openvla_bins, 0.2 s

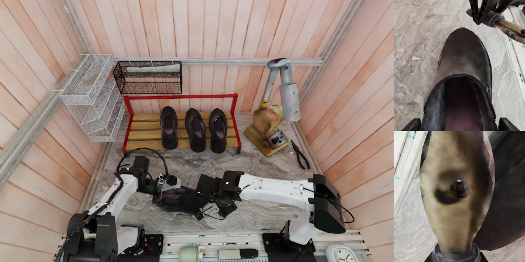R 93 308 753, -3 58 82, -51 -71 48, 33. L -85 258 765, 82 36 44, 1 76 -65, 68. Camera 871, 1 -64 -77

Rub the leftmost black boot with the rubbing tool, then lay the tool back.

127 141 125 123 103 91 0 128 128 128 128 128 128 75
